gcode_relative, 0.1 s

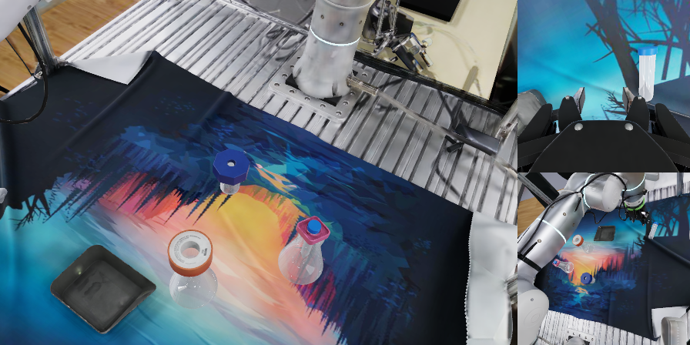R 769 -328 98, 5 12 -99, -39 -91 -13, 56. Camera 909 243 782, -56 -24 -79, -50 86 9

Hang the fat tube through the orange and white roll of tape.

G91 G1 X5.7 Y-23.0 Z-9.4 A-2.8 B-0.9 C2.3 S56.0
